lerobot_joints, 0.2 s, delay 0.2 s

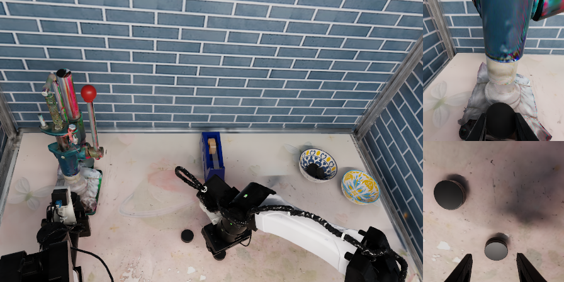R joints 43 129 108 -61 1 20, 342 9 49, 9 8 -99, 39 -92 -4, 52. L joints 12 118 36 70 9 2, 466 377 66, 98 4 -21, 5 -100 0, 33. Camera 3 194 888, 61 -19 -77, -12 -98 14
{"right_j1.pos": 43.5, "right_j2.pos": 129.0, "right_j3.pos": 107.6, "right_j4.pos": -61.4, "right_j5.pos": 0.6, "right_j6.pos": 19.6, "right_grip.pos": 54, "left_j1.pos": 12.0, "left_j2.pos": 118.1, "left_j3.pos": 35.7, "left_j4.pos": 70.2, "left_j5.pos": 9.3, "left_j6.pos": 1.5, "left_grip.pos": 34}

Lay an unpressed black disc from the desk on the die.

{"right_j1.pos": 48.6, "right_j2.pos": 130.2, "right_j3.pos": 110.4, "right_j4.pos": -49.5, "right_j5.pos": 6.3, "right_j6.pos": 16.1, "right_grip.pos": 59, "left_j1.pos": 12.0, "left_j2.pos": 118.1, "left_j3.pos": 35.7, "left_j4.pos": 70.2, "left_j5.pos": 9.3, "left_j6.pos": 1.5, "left_grip.pos": 21}
